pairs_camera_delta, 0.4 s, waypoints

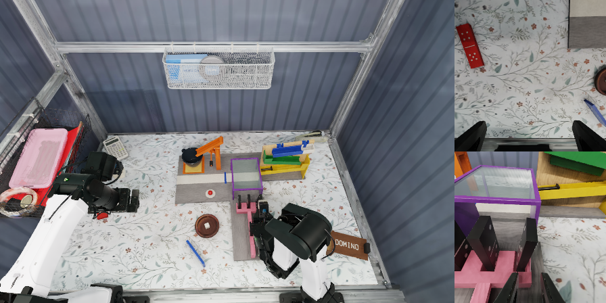R 131 230 951, 1 -54 84, 100 -5 -5, 22. L -330 167 778, -1 37 93, 100 -1 1, 88. Camera 925, -1 -63 -78

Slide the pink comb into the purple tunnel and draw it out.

R: position x=-10 y=+36 z=-95 rotation rx=-8.8 ry=+0.0 rz=+2.0 grip=+5 | L: position x=+0 y=+0 z=+0 grip=+1
